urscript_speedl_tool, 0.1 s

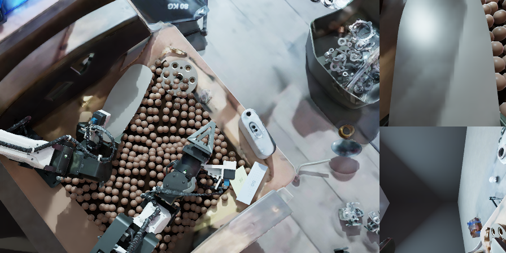R 50 959 198, 51 1 86, -1 100 -1, 90. L -243 1097 227, 37 64 67, 89 -4 -45, 85. Camera 1123, 0 98 21, 100 0 0

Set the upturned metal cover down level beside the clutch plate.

speedl(in_tool([0.000, 0.000, 0.000, 0.00, 0.00, 0.00]), a=5) # right
rq_move(10) # right
speedl(in_tool([-0.003, 0.004, -0.003, 0.00, 0.00, 0.00]), a=5) # left
rq_move(119) # left
